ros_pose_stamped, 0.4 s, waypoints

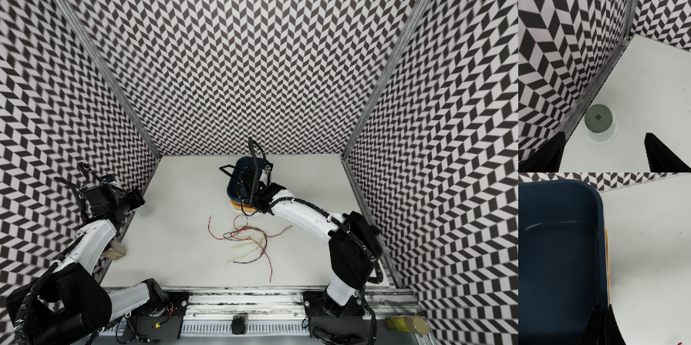R 383 -78 174, 72 -13 -68, -22 -97 -4, 3. L 342 481 174, 72 37 -59, 47 -88 1, 76. Camera -41 -55 796, 63 1 -77, 0 -100 -1
right_pose: {position: {x: 0.3827, y: -0.0776, z: 0.1740}, orientation: {x: 0.910, y: -0.110, z: 0.400, w: 0.025}}
right_gripper: {position: 0.0026}
left_pose: {position: {x: 0.3424, y: 0.4813, z: 0.1744}, orientation: {x: -0.865, y: -0.217, z: -0.440, w: 0.104}}
left_gripper: {position: 0.0756}

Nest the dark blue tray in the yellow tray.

right_pose: {position: {x: 0.3843, y: -0.0764, z: 0.1834}, orientation: {x: 0.906, y: -0.116, z: 0.406, w: 0.014}}
right_gripper: {position: 0.0000}
left_pose: {position: {x: 0.3445, y: 0.4910, z: 0.1642}, orientation: {x: -0.860, y: -0.214, z: -0.450, w: 0.110}}
left_gripper: {position: 0.0769}
